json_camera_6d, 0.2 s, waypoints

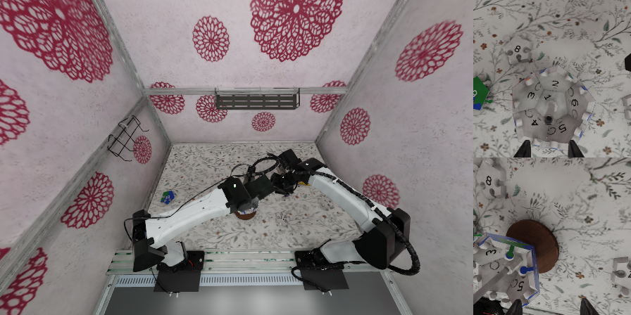R 171 153 690, -37 50 79, 90 41 16, 45. L 42 158 617, 11 15 98, 97 21 -14, 30. Camera 799, 0 -64 -77
{"right": {"position": [0.171, 0.153, 0.690], "rotation": [0.238, -0.766, 0.597, 0.900, 0.405, 0.162], "gripper": 0.045}, "left": {"position": [0.042, 0.158, 0.617], "rotation": [0.223, -0.968, 0.119, 0.968, 0.206, -0.141], "gripper": 0.030}}

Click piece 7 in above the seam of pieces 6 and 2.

{"right": {"position": [0.209, 0.144, 0.709], "rotation": [0.289, -0.762, 0.579, 0.931, 0.365, 0.015], "gripper": 0.044}, "left": {"position": [0.041, 0.156, 0.613], "rotation": [0.213, -0.970, 0.113, 0.969, 0.196, -0.149], "gripper": 0.031}}
